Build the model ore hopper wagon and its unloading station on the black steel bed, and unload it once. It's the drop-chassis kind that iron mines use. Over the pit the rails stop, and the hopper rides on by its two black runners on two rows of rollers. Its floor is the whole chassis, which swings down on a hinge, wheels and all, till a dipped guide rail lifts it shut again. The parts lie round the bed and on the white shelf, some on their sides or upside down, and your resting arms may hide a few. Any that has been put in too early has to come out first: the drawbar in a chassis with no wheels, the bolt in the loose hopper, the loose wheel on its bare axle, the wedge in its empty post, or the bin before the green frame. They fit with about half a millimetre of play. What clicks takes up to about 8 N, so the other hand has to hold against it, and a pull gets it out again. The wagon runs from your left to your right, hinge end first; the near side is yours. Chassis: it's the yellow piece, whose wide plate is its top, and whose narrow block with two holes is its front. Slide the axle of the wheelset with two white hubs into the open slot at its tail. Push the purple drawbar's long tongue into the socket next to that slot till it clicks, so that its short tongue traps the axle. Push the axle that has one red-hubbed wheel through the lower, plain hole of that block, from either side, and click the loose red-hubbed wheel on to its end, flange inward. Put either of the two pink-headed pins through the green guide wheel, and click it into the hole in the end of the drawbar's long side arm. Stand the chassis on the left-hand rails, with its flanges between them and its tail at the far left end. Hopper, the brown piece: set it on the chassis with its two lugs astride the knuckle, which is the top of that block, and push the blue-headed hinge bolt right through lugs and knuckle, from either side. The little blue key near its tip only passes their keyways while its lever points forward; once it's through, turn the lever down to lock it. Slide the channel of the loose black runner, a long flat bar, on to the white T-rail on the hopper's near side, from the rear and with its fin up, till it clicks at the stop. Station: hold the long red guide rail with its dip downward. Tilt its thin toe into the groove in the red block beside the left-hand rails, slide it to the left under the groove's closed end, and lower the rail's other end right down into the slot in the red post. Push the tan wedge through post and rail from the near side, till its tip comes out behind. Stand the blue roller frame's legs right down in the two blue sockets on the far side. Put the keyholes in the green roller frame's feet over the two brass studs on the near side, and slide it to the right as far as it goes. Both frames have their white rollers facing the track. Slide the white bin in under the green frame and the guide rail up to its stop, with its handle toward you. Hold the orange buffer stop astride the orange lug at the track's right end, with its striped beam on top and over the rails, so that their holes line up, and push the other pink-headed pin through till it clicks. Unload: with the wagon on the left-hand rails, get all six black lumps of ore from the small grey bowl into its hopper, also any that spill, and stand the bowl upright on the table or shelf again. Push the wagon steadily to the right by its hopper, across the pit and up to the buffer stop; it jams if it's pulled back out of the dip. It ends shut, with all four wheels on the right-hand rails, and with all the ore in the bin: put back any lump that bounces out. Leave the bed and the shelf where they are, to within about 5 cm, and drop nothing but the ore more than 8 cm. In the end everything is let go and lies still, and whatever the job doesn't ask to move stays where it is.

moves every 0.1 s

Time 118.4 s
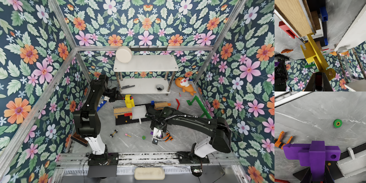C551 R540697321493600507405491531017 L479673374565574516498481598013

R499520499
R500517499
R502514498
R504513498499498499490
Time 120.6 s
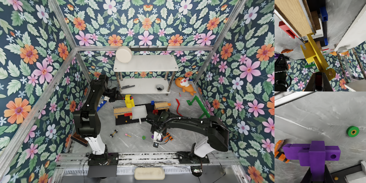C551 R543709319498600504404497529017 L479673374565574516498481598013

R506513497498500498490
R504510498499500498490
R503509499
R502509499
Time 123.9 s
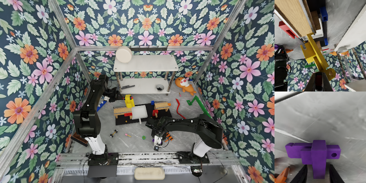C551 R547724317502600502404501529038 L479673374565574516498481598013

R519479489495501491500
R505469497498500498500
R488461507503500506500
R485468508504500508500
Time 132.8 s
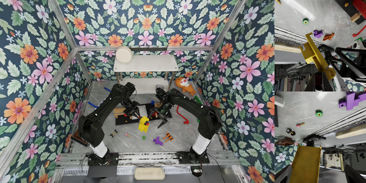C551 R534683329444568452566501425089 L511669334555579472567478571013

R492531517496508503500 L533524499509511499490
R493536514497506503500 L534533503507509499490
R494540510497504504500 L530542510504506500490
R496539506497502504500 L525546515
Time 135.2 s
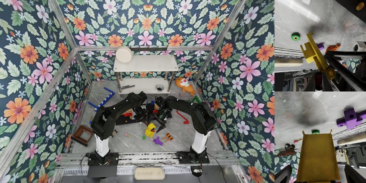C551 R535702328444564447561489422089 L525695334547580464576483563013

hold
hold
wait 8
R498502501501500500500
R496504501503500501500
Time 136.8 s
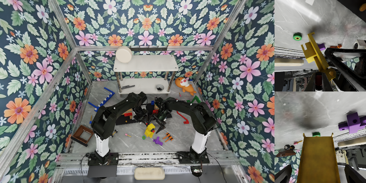C551 R534705327443564448562491422089 L524695334546581463576485563013

R494502499503500500500
R494501500503500500500
R495501499503500500500
R496502498
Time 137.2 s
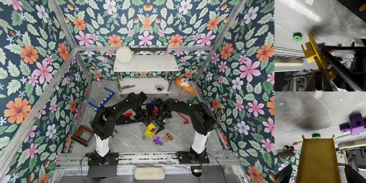C551 R533707326443564448562492422089 L525695334546581463576485563013

R495502498
R495501499
R494501499503501500500
R495501499
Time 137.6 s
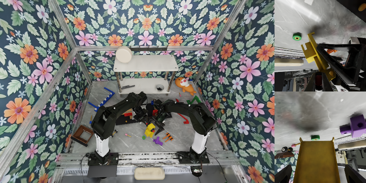C551 R532708325444564448562492422089 L525695334547581464576485563013

R494501499
R494500500503501500500
R494499500
R494499499
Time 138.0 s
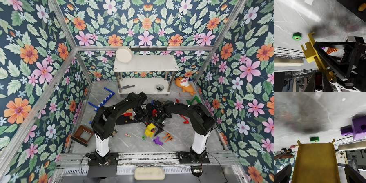C551 R531710324444565448562492422089 L525695334547581464576485563013

R495498500
R496497501
R497496503
R497495503
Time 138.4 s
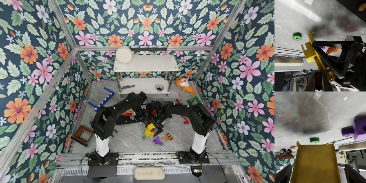C551 R530710323444565448562492422089 L525695334547581464576485563013

R498495502
R498495502
R498496502
R499497502
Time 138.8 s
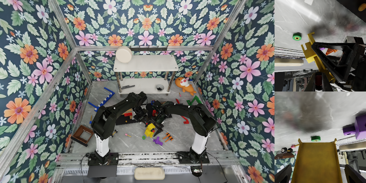C551 R530709324443565450562493422089 L525695334547581464576485563013

hold
hold
hold
R500500500500499500463
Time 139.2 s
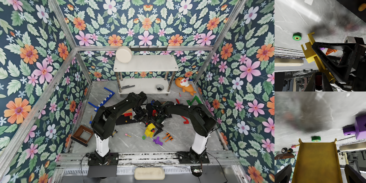C551 R530709324443566450562493421081 L525695334547581464576485563013

R499500500500499500463
R499499500500499500479
R500499500500500500485
R500499500500500500485
R500499500500500500485
R500499500 L497499496499500501514
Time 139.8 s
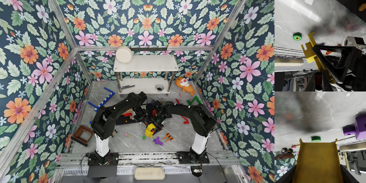C551 R530709324444566450562493421068 L525695334546581463576485563014

R500499500 L494499492497501502510
R500499500 L486491492495501503508
R499498500 L479482494494501504500
R499498500 L484476507499500501500
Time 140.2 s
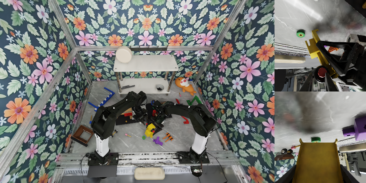C551 R530710324444567451562493422068 L523692334545580461577488563023

R499498500 L488476518504499498500
R499498500 L493485514504499498500
R499498500 L495494506
R499498500 L495500498
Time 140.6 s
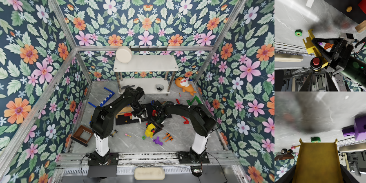C551 R530710324444567450562493422068 L521686338548580465575483564023

R499498500 L495501498
R499498500 L496502499
R499498501 L496501499
R499498501 L497501499
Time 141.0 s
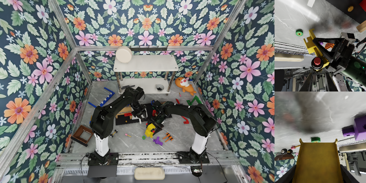C551 R530710324444567450562493422068 L521686338548580464575484564023

R499498500 L497502499
L498501499
L498501500
L498501499
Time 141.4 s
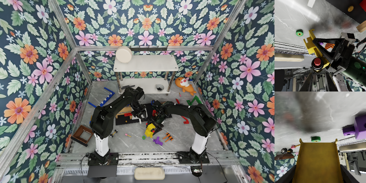C551 R530709324444566450562493422068 L521686338548580464575484564023

L498501499
L498501499
L498501499
L498502499
L498501499
hold
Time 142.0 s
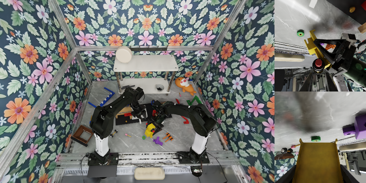C551 R530709324444566450562493422068 L520687338547580464576484564023

hold
hold
R506489494502498502490 L485501503503501503540
R512478489504497504490 L470503506505501507540
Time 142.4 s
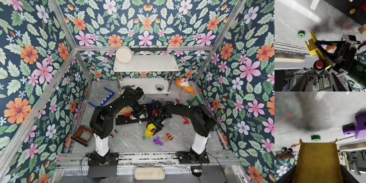C551 R530708323443566451562495422068 L518687338546582465576485563052

R514476487504496504490 L468503506506501507540
R519478487507495505490 L463502505506500508525
R523484491509495504490 L461501502505499508515
R524488493510495504490 L460501502505499508500
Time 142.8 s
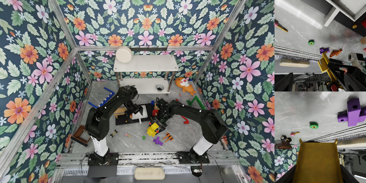C551 R534698321440566455565508424068 L506688340541586470575487564086

R524490502513495503490 L457501500504498508500
R524494509515495502490 L456501498504499508500
R523500512515496501490 L459501496503499508500
R525503517517495499490 L458501496504499508500
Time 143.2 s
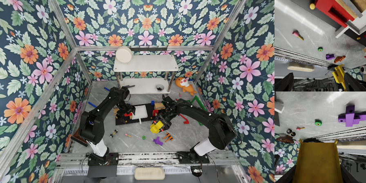C551 R540692325436567463565523428068 L493687340536590476573489567086

R525503521520495499490 L457502495505499508500
R524505520519495498490 L460502495504499508500
R525504524521495497490 L460506498506498508500
R527503526522494496490 L460510501507498508500
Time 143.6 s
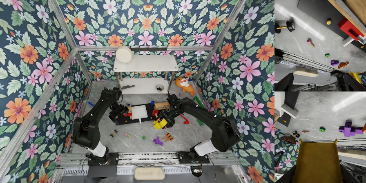C551 R546691331435571473566536434068 L480688338530594482571491570086

R525503524519495496490 L465512502507498507500
R527501527521494495490 L469518507509498506500
R528499529523494494490 L471526511511498505500
R526499527522494494490 L476526511510498504500
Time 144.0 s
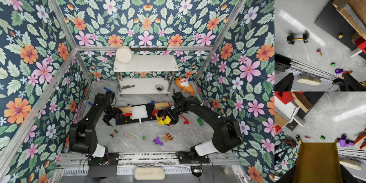C551 R554690338436575484568546443068 L469694336526596488568491573086

R529498527522494493490 L479530511508498504500
R531497527523493492490 L483533510508499503500
R530498525521494492490 L485532508506499503500
R534496525522493490490 L486532501504499503500
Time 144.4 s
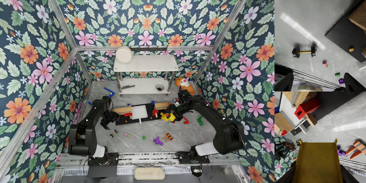C551 R562688344439579496572553455068 L463704334523597490566492575086

R538495526523493488490 L487530497503499503500
R532496522519494489490 L490523497502499502500
R535495521519494488490 L493518490498499501500
R538494520520493487490 L495515485496499501500
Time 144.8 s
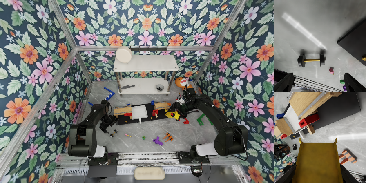C551 R571686348444582506577555467068 L460711330522597488565495576086

R534496518517494488490 L496513485495499501500
R538494518518494486490 L497508491497499501500
R540493518518493484490 L498503500
R535494516516494485490 L499502502
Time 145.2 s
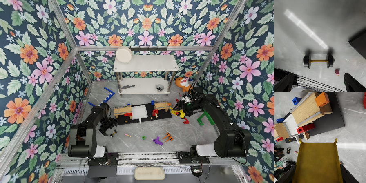C551 R581683352450585517582553478068 L460713326522596485564497577086

R541492515516495483490 L499502502
R543492514516494482490 L499502502
R539493512514495484490 L499502502
R543491511514494481490 L499502502
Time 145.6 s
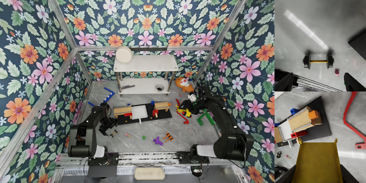C551 R591681354458587526588546487068 L460713327522596485564497577086

R544490509514493479490 L500502501
R540491509512495481490
R544490508512495480490
R546488507512494478490
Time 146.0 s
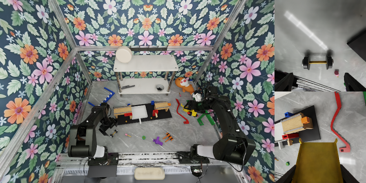C551 R601678355468588534593536496068 L460713327522597486564497577086

R543489507510495480490
R544484508513495479490
R545481509515494478490
R538484510513496481490
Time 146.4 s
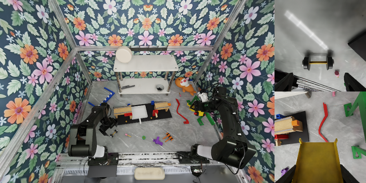C551 R611674354478588542597524502068 L460713327522597485564497577086

R533479518517496481490
R528475526521496482490
R511476531524494487490
R493479533524493493490
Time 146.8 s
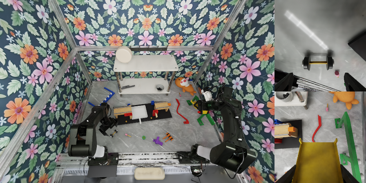C551 R615668357484582555599513510068 L460713327522597485564497577086

R481487532520492498490
R471492530518491503490
R468492529517492506490
R468491527516493507490
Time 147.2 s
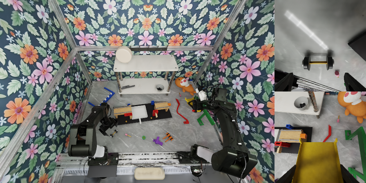C551 R604668361473574561596516523068 L460713327522597485564497577086

R465488525516492508490
R463487523516492509490
R464488520515492510490
R462488516515492511490
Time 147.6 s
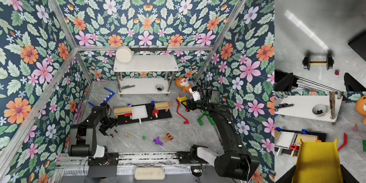C551 R591667363458566563590524535068 L460713327522597485564497577086

R461486514515492511490
R463485513514492511490
R462483510514491511490
R461483507513490512490
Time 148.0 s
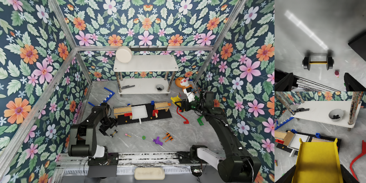C551 R578667361444557560582532547068 L460713327522597485564497577086

R463485505512491511490
R463484501512490512490
R463484499512490513490
R466484498511491512490
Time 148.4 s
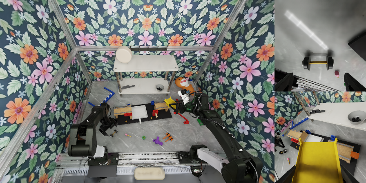C551 R566666356430548553571539558068 L460713327522597485564497577086

R465482495510490513490
R464480492510489514490
R467481492510490513490
R467482487509488514490
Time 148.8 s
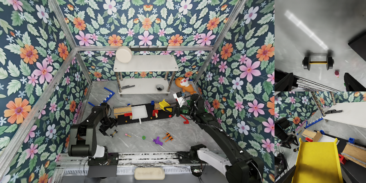C551 R555665350419539543558546567068 L460713327522597485564497577086

R468481484508488514490
R471482485508489513490
R471481481507488514490
R472481479507488514490
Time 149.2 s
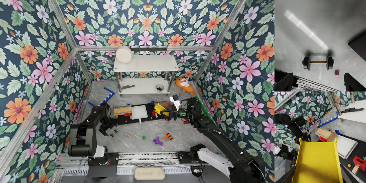C551 R546663341409530530542553574068 L460713327522597485564497577086

R475483480506489513490
R476483477506488513490
R476483475505487514490
R481484482506490512490
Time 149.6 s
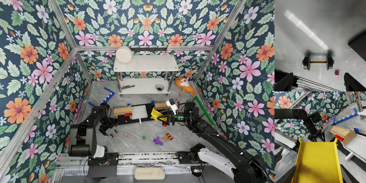C551 R539663331403521514524558578068 L460713327522597485564497577086

R483486485506492511490
R485487487506493510490
R485490488505494509490
R487491491505494509490
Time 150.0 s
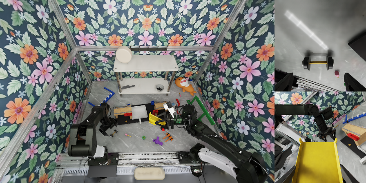C551 R535662324401515503511560579068 L460713327522597485564497577086

R489491497505496509490
R490493501505498508490
R491493503505499507490
R492492505505500507490
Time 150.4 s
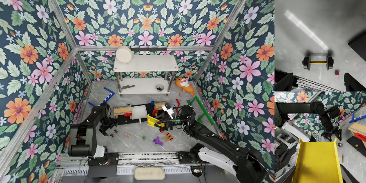C551 R533662321401511497504562579068 L460713327522597485564497577086

R493492507505501507490
R493494509505501506490
R495496510504502505490
R496497512504503504490
